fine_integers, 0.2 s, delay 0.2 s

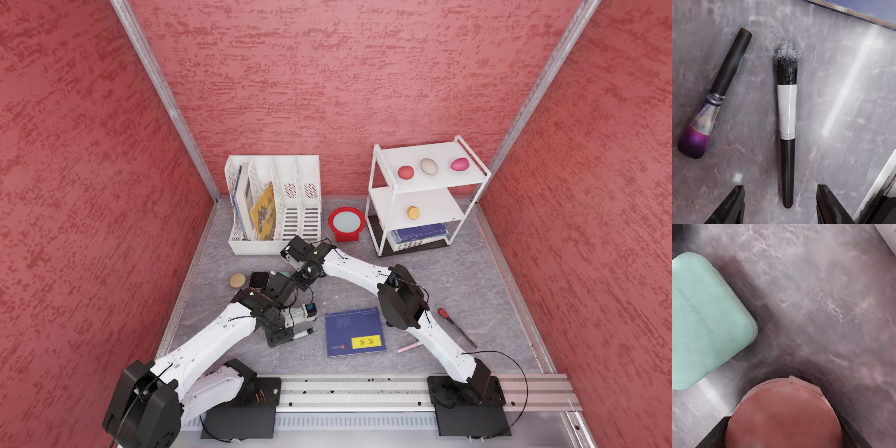R 344 166 18, 22 30 -93, 81 -59 0, 58. L 146 201 68, 7 -16 -98, -94 -35 -1, 43. Camera -110 58 884, 63 -1 -78, -1 -100 0
34444,16640,1782,-26083,-13250,-5024,5755,14639,20078,6780,24968,-17332,2248,4258

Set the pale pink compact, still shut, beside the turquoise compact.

34521,16747,1965,-26051,-13235,-5091,4464,14647,19975,6542,24945,-17311,2321,4210
